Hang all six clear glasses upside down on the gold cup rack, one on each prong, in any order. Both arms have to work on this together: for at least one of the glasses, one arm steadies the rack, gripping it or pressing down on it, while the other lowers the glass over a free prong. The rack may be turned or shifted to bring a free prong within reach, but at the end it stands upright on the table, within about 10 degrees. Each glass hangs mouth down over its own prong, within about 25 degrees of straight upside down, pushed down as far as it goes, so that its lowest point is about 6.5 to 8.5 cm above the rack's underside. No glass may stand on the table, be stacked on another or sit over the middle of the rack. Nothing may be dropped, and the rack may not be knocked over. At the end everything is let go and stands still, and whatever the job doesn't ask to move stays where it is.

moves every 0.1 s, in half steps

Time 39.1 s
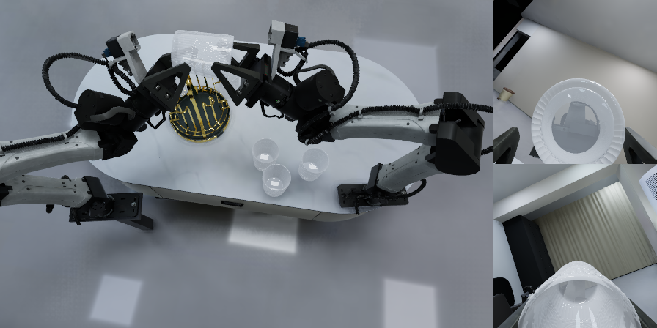C570 R486600340419447524503537593076 L476603341576445534500448415093

L508462508508492490494
L499464504508492490494
L497468503508494490488
L499470502508494490488
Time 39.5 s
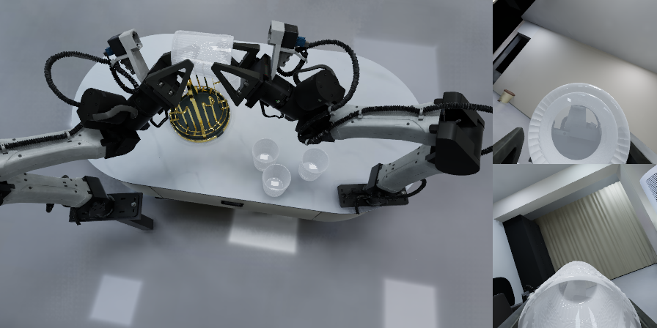C570 R486601340418447524503536593076 L477602342575444535501448414082

L499470502506494492488
L499472504506494492488
L499476504504494493488
L499488504503496495488
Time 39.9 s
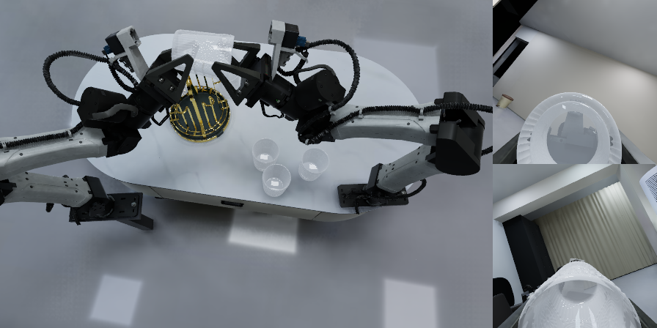C570 R486600340419447524503536593076 L477600342574441534501450413070

L499490502501496498488
R498504501 L497492503501498498494
R496504501 L497492503501498498494
R496504501 L497494503501498498494
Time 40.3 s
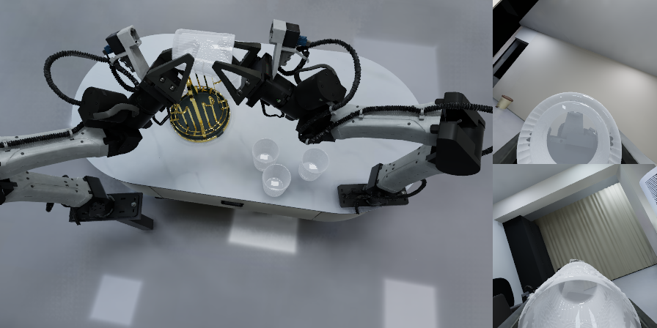C570 R486600340419447524503536593076 L477599342573441534500450413070

R496506501 L496494501501498498504
R496506499 L496494501
R496506499 L496496501
R496506499499500498518 L496496501
R498506499499500498518 L496496501
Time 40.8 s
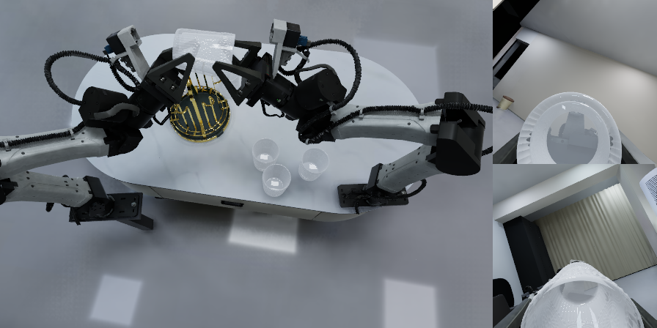C570 R487600340419446524503536593081 L477599342573441535501451413070

R496506501499500498512 L496494499
R496510501 L494490491
R512512499 L477486492
R529514499 L461484494
R558524499499500490500 L453488494498500507500
